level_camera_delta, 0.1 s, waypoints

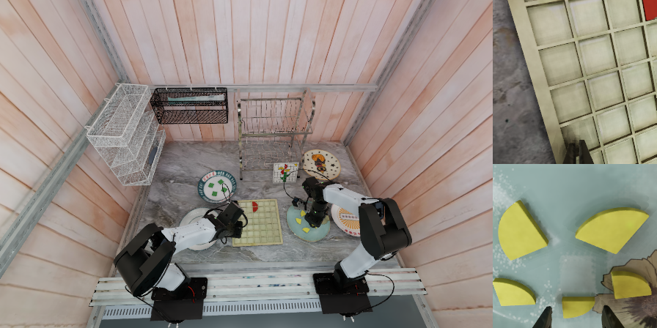R 315 867 352, 11 99 -11, 64 1 77, 37. L -39 874 324, 26 91 32, 96 -20 -21, 3. Camera 892, 1 78 62, 100 -1 0

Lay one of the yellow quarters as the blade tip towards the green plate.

R501508502500500500499 L484518482491500508499
